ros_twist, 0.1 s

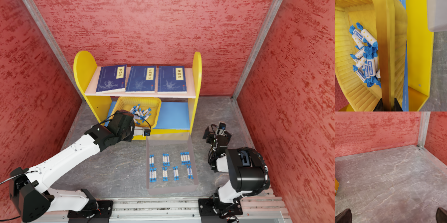R 372 -344 115, 95 -21 -23, -23 -97 -5, 93. L 326 118 231, 71 -12 -70, -69 11 -72, 11. Camera -118 -62 887, 63 0 -77, -1 -100 -1

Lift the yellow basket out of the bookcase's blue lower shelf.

right_twist: {linear: {x: 0.000, y: 0.000, z: 0.000}, angular: {x: 0.00, y: 0.00, z: 0.00}}
right_gripper: {position: 0.093}
left_twist: {linear: {x: -0.141, y: -0.002, z: 0.014}, angular: {x: 0.03, y: 0.02, z: 0.02}}
left_gripper: {position: 0.000}
